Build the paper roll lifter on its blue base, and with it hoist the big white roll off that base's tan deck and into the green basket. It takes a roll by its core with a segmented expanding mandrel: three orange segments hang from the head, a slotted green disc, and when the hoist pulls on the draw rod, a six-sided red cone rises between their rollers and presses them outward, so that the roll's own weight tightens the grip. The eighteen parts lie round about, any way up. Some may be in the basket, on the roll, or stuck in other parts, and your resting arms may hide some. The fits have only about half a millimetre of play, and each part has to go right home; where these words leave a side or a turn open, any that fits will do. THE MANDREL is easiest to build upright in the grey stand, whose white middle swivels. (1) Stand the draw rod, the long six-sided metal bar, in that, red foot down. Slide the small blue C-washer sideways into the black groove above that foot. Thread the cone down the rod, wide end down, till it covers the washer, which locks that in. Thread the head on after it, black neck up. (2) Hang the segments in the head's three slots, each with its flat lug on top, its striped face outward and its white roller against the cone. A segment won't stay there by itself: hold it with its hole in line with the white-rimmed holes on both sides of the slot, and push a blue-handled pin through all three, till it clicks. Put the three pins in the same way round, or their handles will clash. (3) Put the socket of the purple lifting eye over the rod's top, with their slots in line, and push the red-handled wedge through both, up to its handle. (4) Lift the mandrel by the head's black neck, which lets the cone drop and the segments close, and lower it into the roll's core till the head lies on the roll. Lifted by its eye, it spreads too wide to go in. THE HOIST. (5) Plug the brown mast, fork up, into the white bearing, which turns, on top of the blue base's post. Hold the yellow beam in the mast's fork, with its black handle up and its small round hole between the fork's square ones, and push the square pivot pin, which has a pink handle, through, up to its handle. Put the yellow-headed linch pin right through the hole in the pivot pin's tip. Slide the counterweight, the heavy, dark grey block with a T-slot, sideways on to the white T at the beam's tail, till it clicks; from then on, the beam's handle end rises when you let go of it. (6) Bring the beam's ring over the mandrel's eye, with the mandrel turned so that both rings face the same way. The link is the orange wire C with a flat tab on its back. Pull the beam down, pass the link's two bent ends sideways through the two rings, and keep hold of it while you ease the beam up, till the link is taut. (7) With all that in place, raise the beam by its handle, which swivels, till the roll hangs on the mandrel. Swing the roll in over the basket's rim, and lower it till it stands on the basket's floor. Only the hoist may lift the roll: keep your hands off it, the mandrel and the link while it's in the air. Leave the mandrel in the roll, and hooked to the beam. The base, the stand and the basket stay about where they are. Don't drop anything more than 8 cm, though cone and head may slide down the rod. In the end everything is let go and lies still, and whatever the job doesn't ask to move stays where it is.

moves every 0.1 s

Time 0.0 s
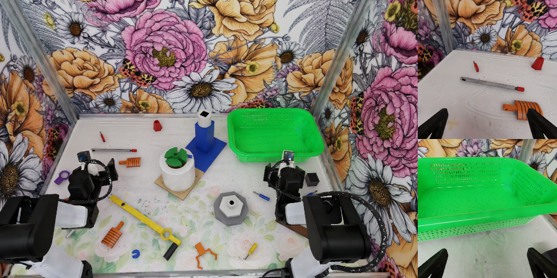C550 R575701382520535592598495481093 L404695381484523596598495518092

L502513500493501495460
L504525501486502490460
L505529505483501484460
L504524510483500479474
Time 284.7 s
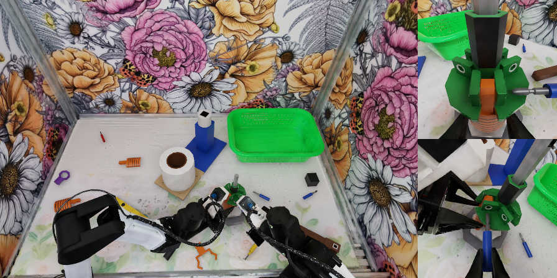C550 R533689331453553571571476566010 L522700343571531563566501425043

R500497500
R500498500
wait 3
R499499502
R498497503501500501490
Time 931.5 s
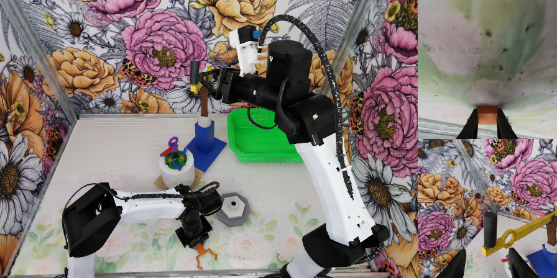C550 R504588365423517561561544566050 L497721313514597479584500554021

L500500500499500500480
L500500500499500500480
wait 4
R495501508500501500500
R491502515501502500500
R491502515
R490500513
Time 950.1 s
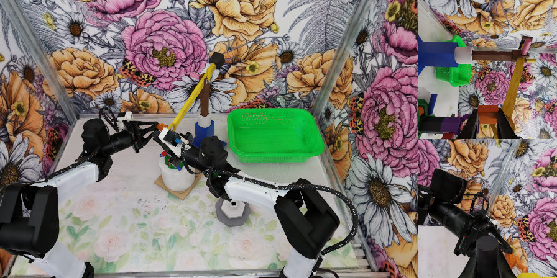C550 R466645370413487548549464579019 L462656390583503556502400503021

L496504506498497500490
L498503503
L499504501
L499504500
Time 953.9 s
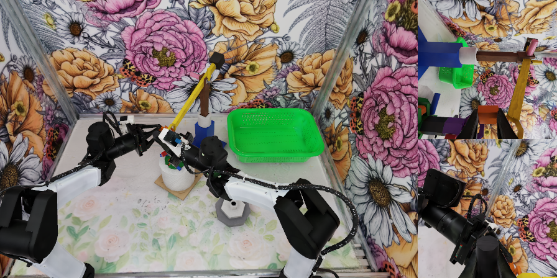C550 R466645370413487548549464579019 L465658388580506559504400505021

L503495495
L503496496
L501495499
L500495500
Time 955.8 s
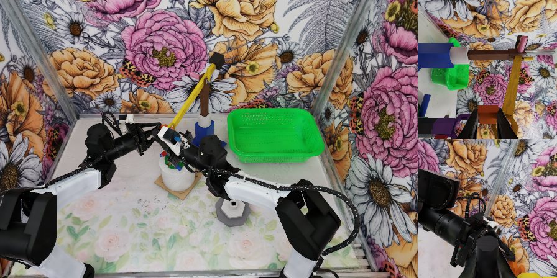C550 R465643370414488549550466580019 L466654387580500560501400499021

R498485498493500503490 L496491500506499497490
R498483497494500504490 L496492500505500497490
R498482497493500504490 L497492500505500497490
R499484498494500504490 L497492501504500497490
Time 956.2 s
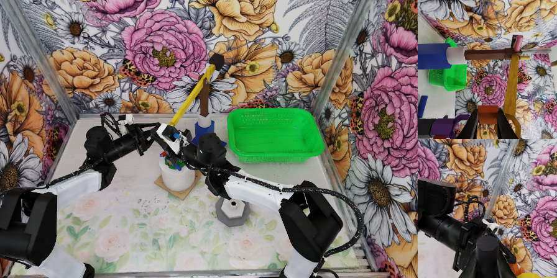C550 R465641369414488549550470581019 L465654387580497560499400496021

R499484499495500504490 L497493501504500498490
R500484499495500504490 L497494501503500498490
R500484499495500504490 L497495502
R500484498495500504490 L497496502
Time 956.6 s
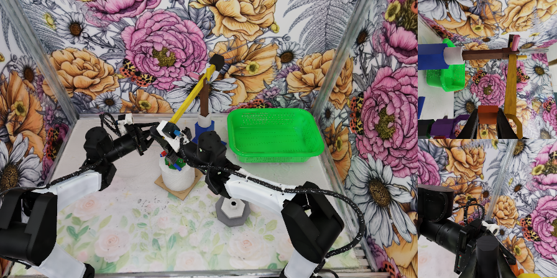C550 R465639369414488549550473582019 L465652386579495560498400494021

R501484498495500505490 L497497502
R501486499496500504490 L498499502
R500488499497500504490
R500489500497500503490 L500502501
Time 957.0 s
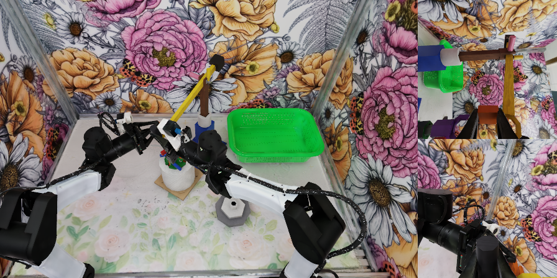C550 R465637369414488549550475583019 L465651386579493560497400492021

R500490499497500503490 L500502501
R500490499497500503490 L500502501
R500490499497500503490 L500502501
R500492500498500502490 L500502501
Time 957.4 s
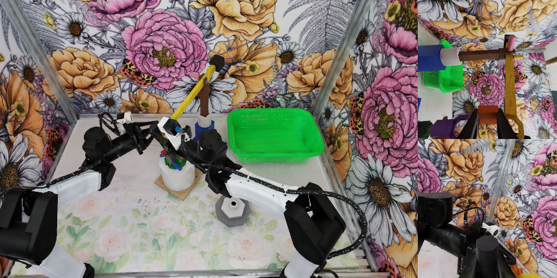C550 R465636368414487549550477583019 L465651387580493560497400492021

R500495500 L500502501
R500497500
hold
hold
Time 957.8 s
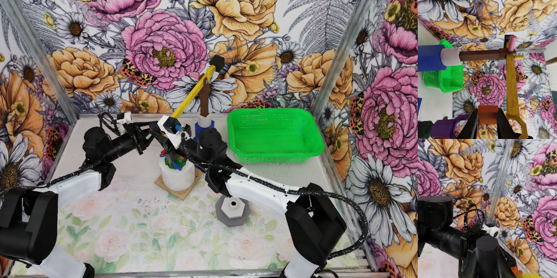C550 R465635368414487549551479584019 L465652387580493560497400493021

hold
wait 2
L500500501500500500527
L500500501499500500527
L500500501499500500522
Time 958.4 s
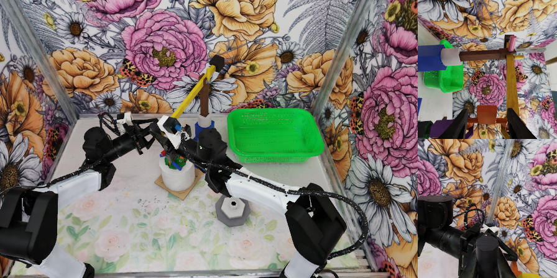C550 R465635368414487549551478583019 L465652387580493560497400493046

hold
hold
hold
hold
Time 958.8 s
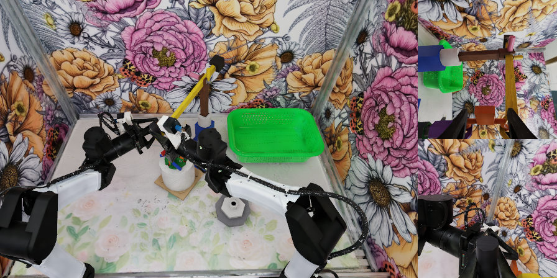C550 R465635368414487549551478583019 L465651387580493560497400492046

L500502500
L500502500
L500502500
hold
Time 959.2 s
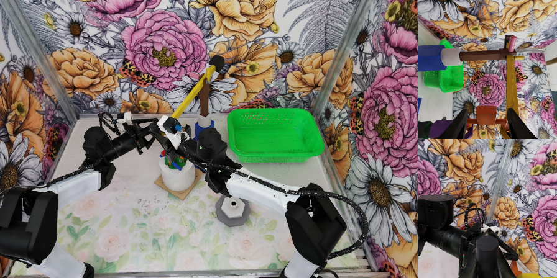C550 R465635368414487549551478583019 L465652387580493560497400493046

hold
hold
L497498490501504500500
L494496480502508501500
L488498477502507501500
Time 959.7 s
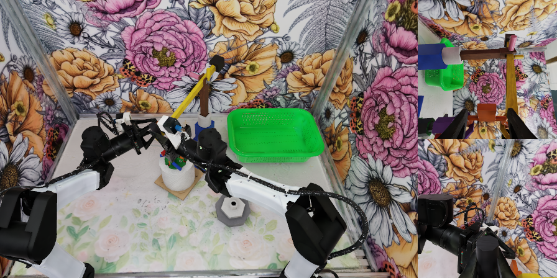C550 R465635368414487549551478583019 L463652386581494558497400494046

L485499474501505501500
L484502475499502500500
L484505478497501500500
L480505478497498500500
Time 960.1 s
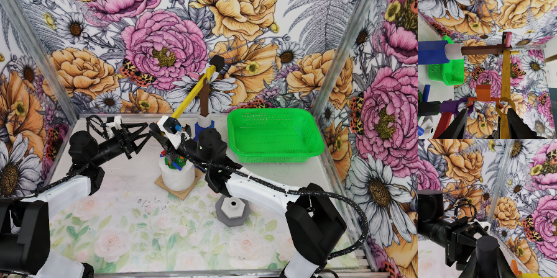C550 R465635368414487549551478583019 L458651381581494558497400494046

L477505478497496500500
L472504475497493500500
L472503474498493500500
L480505478497494500500
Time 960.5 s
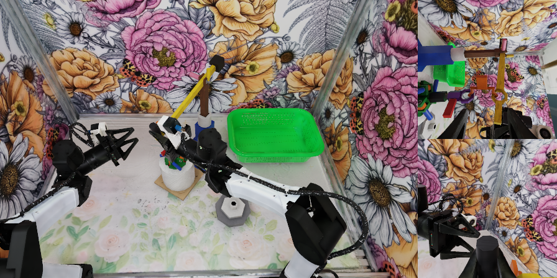C550 R465635368414487549551478583019 L447650374576494565497400494046

L484506481498495500500
L488508483498496500500
L487509484499496500500
L489507485499496500500
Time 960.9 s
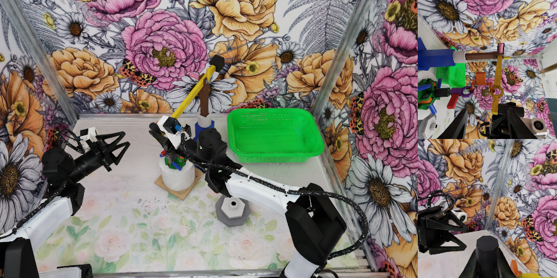C550 R465635368414487549551478583019 L442649370572493569498400493046

L493507487
L495507489499498500500
L495509490
L494511490498498500500
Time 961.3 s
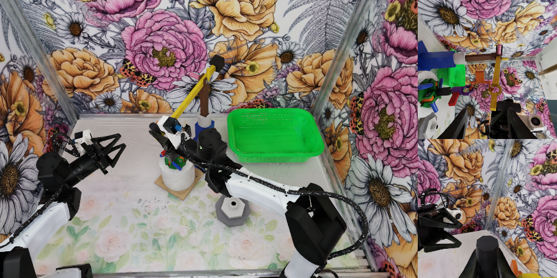C550 R465635368414487549551478583019 L440649368570493571498400492046

L494510490499498500500
L495510489499498500500
L498508491
L500507493
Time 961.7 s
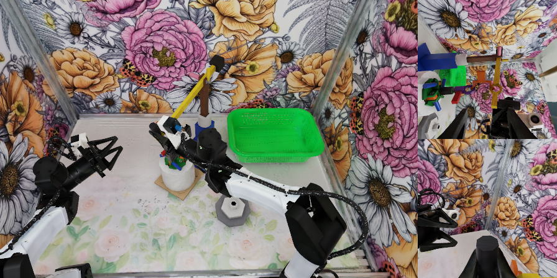C550 R465635368414487549551478583019 L438650366568493573498400491046

L501507495
L501508496
L501508496
L501508496
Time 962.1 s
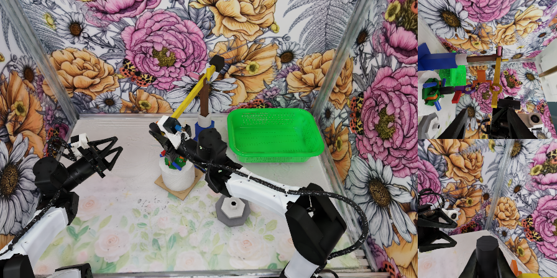C550 R465635368414487549551478583019 L438650366568493573498400492046

L501507496
L501503497
hold
hold
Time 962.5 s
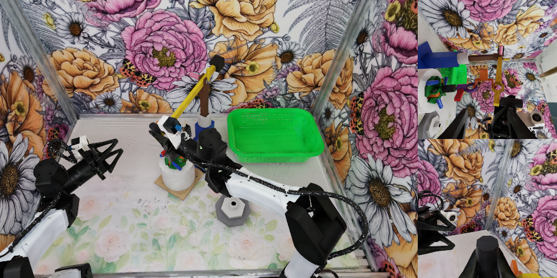C550 R465635368414487549551478583019 L438651365568493573498400493046

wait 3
R500500500498501500490
R500501501497502500490
R500498500496502501490
R500496500495502501490
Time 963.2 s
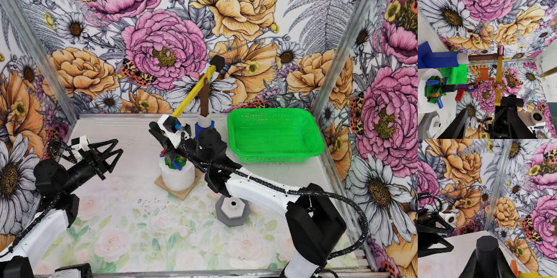C550 R465634369415486550552480583019 L438651365568493573498400493046

R500495499494502501490
R501494499494502501490
R501495499493502501490
R502495499493502501490
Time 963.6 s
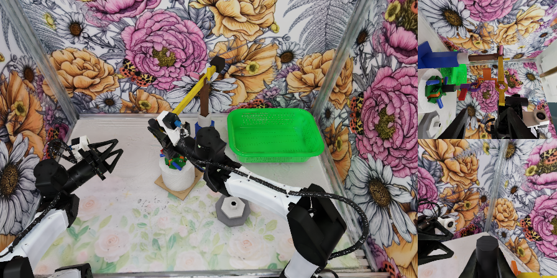C550 R464632369416486552554484583019 L438651365568493573498400493046

R502495500492502501490
R502495500492502501490
R503495500490503501490
R504493501489503502490
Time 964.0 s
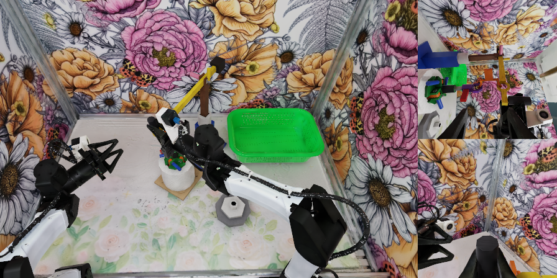C550 R464630369417488554556487582019 L438651365568493573498400493046

R505491502486504503490
R506490503484505505490
R507490504482506505490
R508490505479507505490
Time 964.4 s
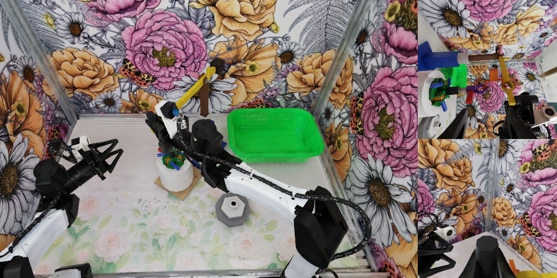C550 R464625370419489558558494581019 L438651365568493573498400493046

R509488506477507506490
R509486507476508506490
R511487509475508506490
R513488511475508506490
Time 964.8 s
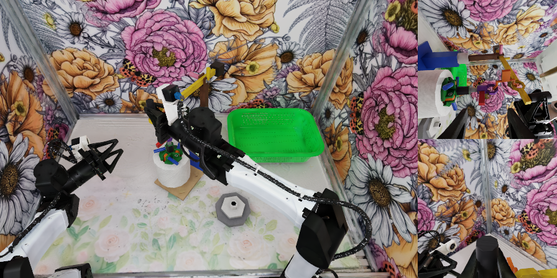C550 R465615371423491563562511577019 L438651365568493573498400493046

R513487511476506506490
R510487511478505506490
R507486511480503507490
R505486512483502507490
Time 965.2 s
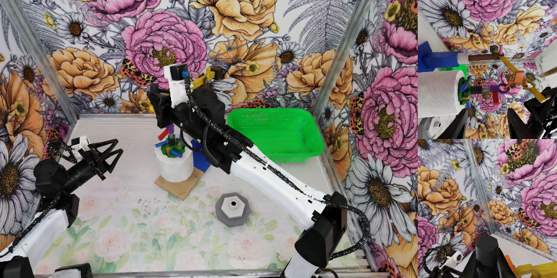C550 R469605373427495568565527571019 L438651365568493573498400493046

R503487511487502507490
R503485510491501507490
R503486508494501507490
R503486507497501507490
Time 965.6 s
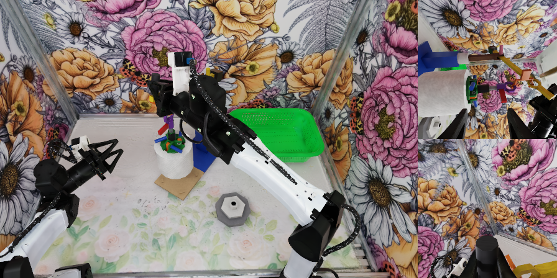C550 R470600375428497570564536568019 L438651365568493573498400493046

R502490505498501505490
R501492504499500504490
R500494504500500503490
R500495503
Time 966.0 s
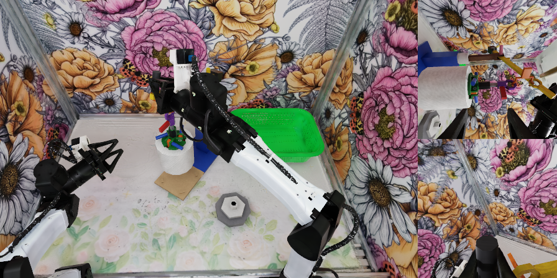C550 R471599376429497570564538567019 L438651365568493573498400493046

R499495503
R499495503
R499495503
R500496502
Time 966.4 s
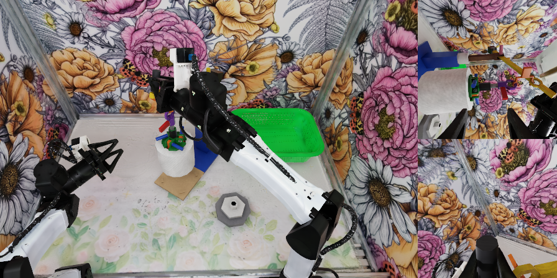C550 R470598376429496570564539566019 L438651365568493573498400493046

R500497501
R499497500
R499497499
R499498499
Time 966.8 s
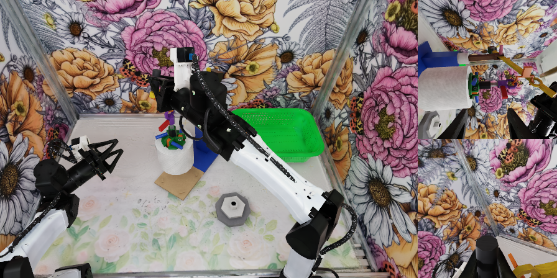C550 R471598377429496570564539566019 L438651365568493573498400493046

R500497499
R500498500
hold
hold
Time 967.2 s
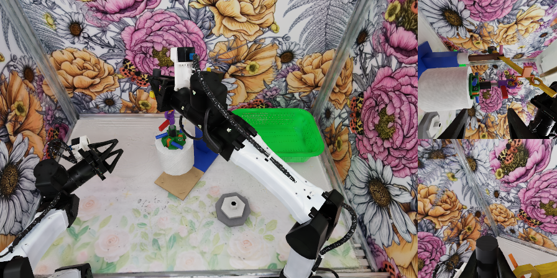C550 R471598377429495571563540566019 L438651365568493573498400493046

hold
hold
hold
hold
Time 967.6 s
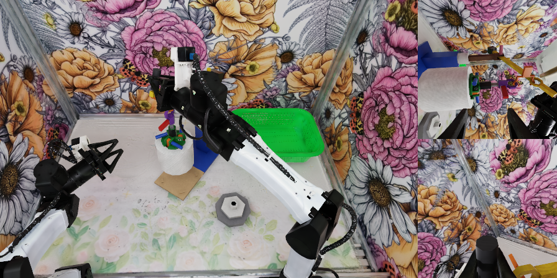C550 R471598377429495571563540566019 L438651365568493573498400493046

hold
hold
hold
hold
hold
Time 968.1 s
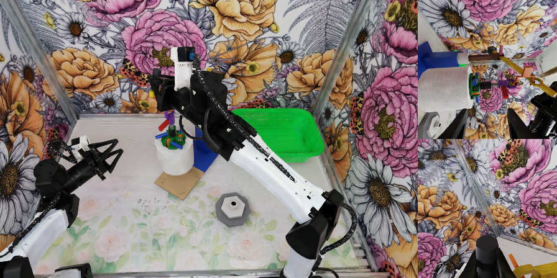C550 R471598377429495571563540566019 L438651365568493573498400493046

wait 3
R502504496498499498490
R504508493497499496490
R509511490495498494490
R514512487493498492490
R522513483491498491490
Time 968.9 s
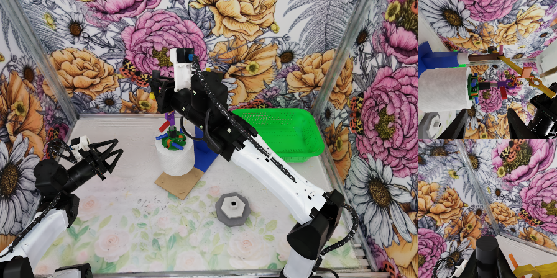C550 R471599376428497569563538568019 L438651365568493573498400493046

R528516480489498489490
R535520478487499486490
R538524477486499484490
R543527477485500481490
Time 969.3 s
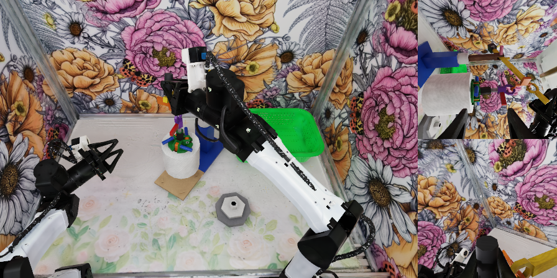C550 R479598372427504568564537567019 L438651365568493573498400493046

R547530479485501480490
R550528483486503479490
R553526486487505479490
R542526489488505481490
